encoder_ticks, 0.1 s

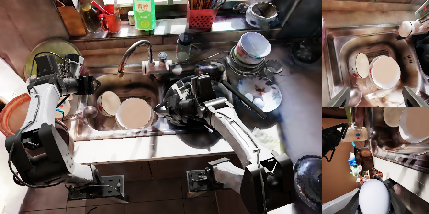R joints 13 66 43 -29 -52 44, 227 -32 178, 17 86 -48, -10 -47 -88, 41. L joints 15 86 66 -38 32 15, 376 245 167, 56 -38 -73, -26 -92 29, 80. Camera -109 -16 859, 46 -3 -89, -6 -100 0
2202,2798,2533,1714,1453,2544,41,2217,3029,2802,1613,2409,2223,80

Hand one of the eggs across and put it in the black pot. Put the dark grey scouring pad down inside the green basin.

2202,2799,2533,1714,1453,2544,34,2225,2904,2683,1580,2588,2443,80
